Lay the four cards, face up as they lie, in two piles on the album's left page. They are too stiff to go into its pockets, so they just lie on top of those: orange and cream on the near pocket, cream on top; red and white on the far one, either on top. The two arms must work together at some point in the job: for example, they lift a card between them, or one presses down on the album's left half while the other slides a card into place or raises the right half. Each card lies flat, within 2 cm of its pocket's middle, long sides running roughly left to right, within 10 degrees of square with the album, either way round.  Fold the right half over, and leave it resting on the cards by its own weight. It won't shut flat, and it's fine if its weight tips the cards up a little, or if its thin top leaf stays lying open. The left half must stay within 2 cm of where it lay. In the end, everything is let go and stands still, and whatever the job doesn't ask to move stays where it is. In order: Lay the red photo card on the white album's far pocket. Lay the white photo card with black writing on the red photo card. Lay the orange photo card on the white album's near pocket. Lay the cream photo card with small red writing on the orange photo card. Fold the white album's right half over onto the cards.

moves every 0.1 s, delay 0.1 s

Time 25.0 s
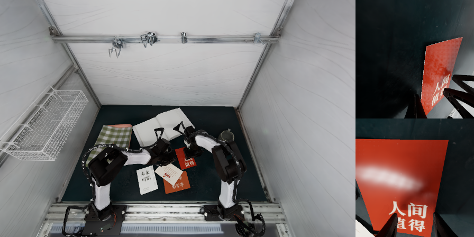C551 R521723349488599498594512531048 L499725347560577520574436523000

R496508490496502499500 L493510490495500504500
R495508490496501499500 L492510490495500504500
R494508490496501500500 L492510490495500504500
R494507491496501500500 L493510489495500504500
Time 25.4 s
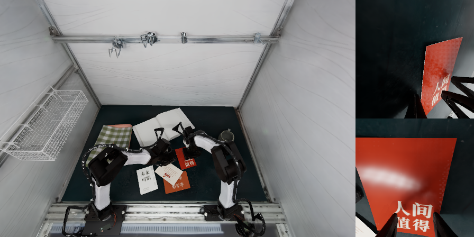C551 R519723348488599498595512530048 L499725347560577520574436523000

R495507491496501501500 L493510489495500504500
R496507492496501501500 L492510489495500504500
R497507492496501501500 L492510490495500504500
R497507492496501501500 L493510490495500504500
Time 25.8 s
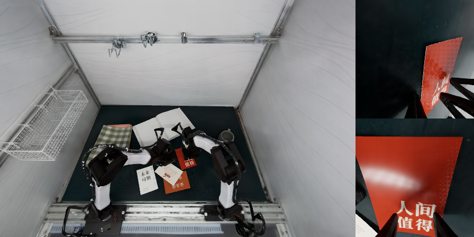C551 R519723347488599498595512530048 L499725347560577520574436523000

R497507492496501500500 L493510490495500504500
R497507493496501500500 L492510490495500504500
R498507493496501500500 L492510490495500504500
R500507494497501500500 L493510489495500504500
R501505496 L493510489495500504500
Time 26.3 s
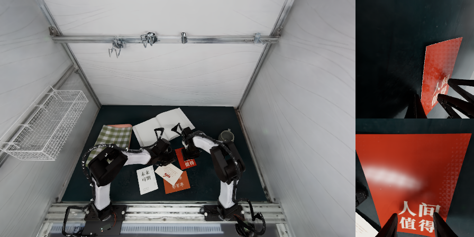C551 R518724347487599496595513529048 L499725347560577520574436523000

R501503497 L492510490495500504500
R501502498 L492510490495500504500
R501502498 L493510489495500504500
R501502498 L492510489495500504500
R501502498 L493510489495500504500
R501502498 L492510490495500504500
R501502498 L492510490495500504500
R501502498 L492510489495500504500
R501502498 L493510489495500504500
R501502498 L493510490495500504500
R501502498 L492510490495500504500
R502496498499499498500 L492510489495500504500
R502490499500499497500 L493510489495500504500
R509489502 L492510490495500504500
R516488505 L492510490495500504500
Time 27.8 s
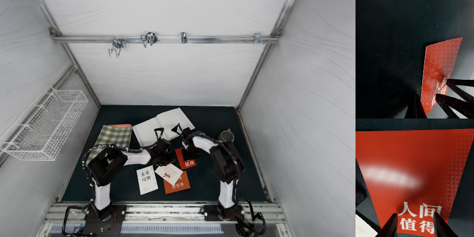C551 R518724346488599495595513529048 L499725347560577520574436523000

R520488508 L493510490495500504500
R522489509 L493510489495500504500
R519489509 L493510490495500504500
R513492508503500499500 L493510489495500504500
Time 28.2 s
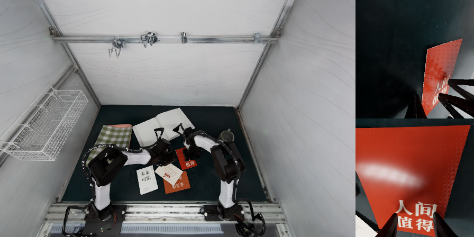C551 R521724346488599493595514529048 L499725347560577520574436523000

R509494507503500499500 L492510489495500504500
R507497507503500499500 L493510490495500504500
R507500507503500499500 L492510489495500504500
R507502507503500498500 L493510490495500504500
R506504506503500498500 L493510490495500504500
R507507505503500498500 L492510489495500504500
R506508505503500498500 L493510490495500504500
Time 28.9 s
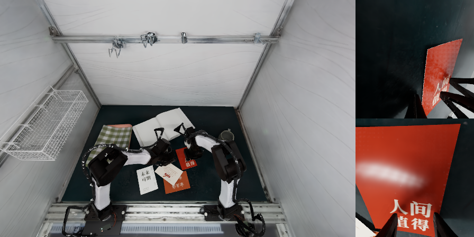C551 R522724346488599493595514529048 L499725347560577520574436523000

R506508505 L492510490495500504500
R506508505 L493510489495500504500
R506508505 L492510490495500504500
R506508505 L493510490495500504500
R506508505 L493510489495500504500
R506508505 L493510490495500504500
R506508505 L492510490495500504500
R506508505 L493510489495500504500
R506508505 L493510490495500504500
R506508505 L492510489495500504500
R506508505 L492510489495500504500
R506508505 L493510489495500504500
R506508505 L492510490495500504500
R503501503501500499500 L492510490495500504500
R500493501500500500500 L493510490495500504500
R500486501 L493510489495500504500
R501478502 L493510490495500504500
R504471506500501505500 L492510490495500504500
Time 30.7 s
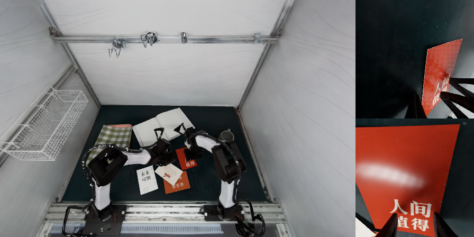C551 R522724345488599493595514529048 L499725347560577520574436523000

R507465510499500512500 L493510490495500504500
R509466514499500518500 L493510490495500504500
R511468515500500520500 L492510490495500504500
R508471513501498519500 L493510489495500504500
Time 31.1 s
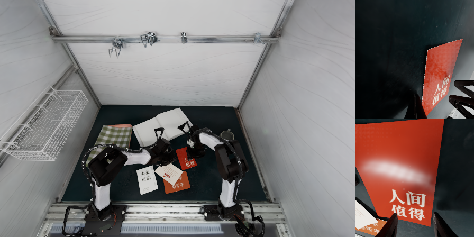C551 R526721346477596486594525524048 L499725347560577520574436523000

R501474510503497515500 L493510489495500504500
R500477511503497514500 L492510490495500504500
R501480511503497513500 L492510490495500504500
R504482512503498513500 L493510490495500504500
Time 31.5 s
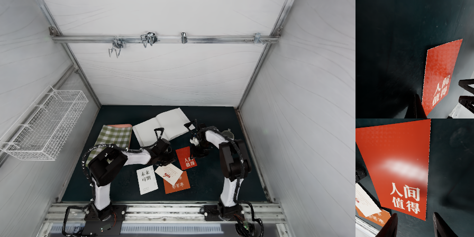C551 R528718346466592484590538524048 L499725347560577520574436523000

R505485512502498513500 L493510489495500504500
R505488511501498513500 L493510489495500504500
R503489510502498510500 L492510490495500504500
R500489509503498507500 L492510489495500504500
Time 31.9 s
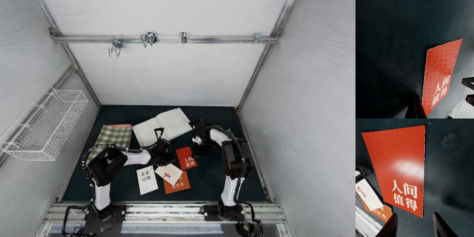C551 R530718348457588482586546523048 L499725347560577520574436523000

R498487508504498505500 L493510490495500504500
R498487508503499504500 L492510490495500504500
R499488508503499503500 L492510489495500504500
R500488509503500503500 L493510490495500504500
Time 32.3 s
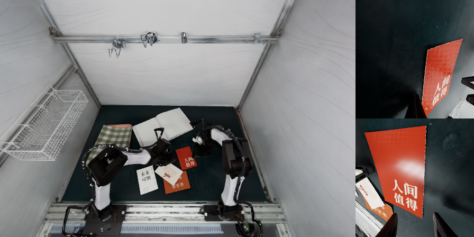C551 R529717348455587482584548524048 L499725347560577520574436523000

R500490508503500502500 L493510490495500504500
R501494505 L492510490495500504500
R501496502 L493510490495500504500
R500497501 L493510489495500504500
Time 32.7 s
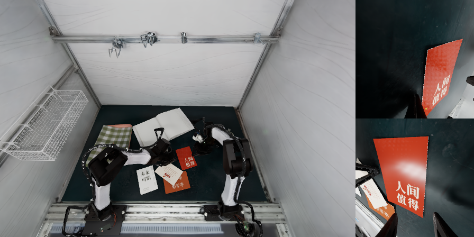C551 R529716349453587484583549525048 L499725347560577520574436523000

R500498501 L493510490495500504500
R500498501 L492510490495500504500
L492510490495500504500
L493510489495500504500
L493510489495500504500
L492510490495500504500
L492510490495500504500
L493510489495500504500
L493510489495500504500
L492510490495500504500
L492510489495500504500
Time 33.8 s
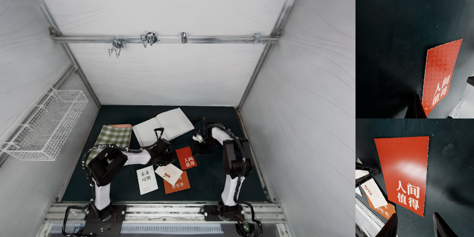C551 R530715349453587484583550525048 L499725347560577520574436523000

L493510489495500504500
L492510490495500504500
L492510489495500504500
R499503497502500495495 L496499495498500502500
R499505494503500490495 L499489499500500500500
R499505493503500490500 L499489500
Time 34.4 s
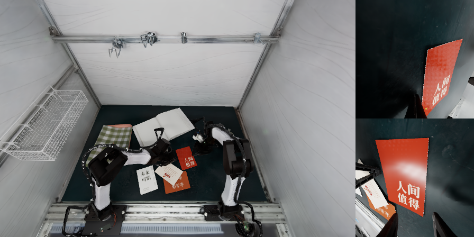C551 R530714350455588487584547525044 L499725347560577520574436523000

R499508490503500487500 L502482495
R500511489503500485500 L504477491
R502512490502501486500 L505475491
R502511491503501486500 L508476491
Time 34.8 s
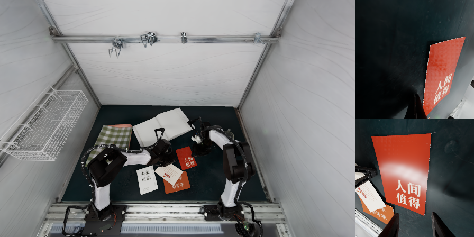C551 R528715347464593489588537528044 L498725344557580518576440524000

R504511493503501486500 L510477493501499496500
R503511493503501486500 L512477495501499495500
R503509494502501488500 L512477495502500495500
R504509494502501488500 L512478496502500494500
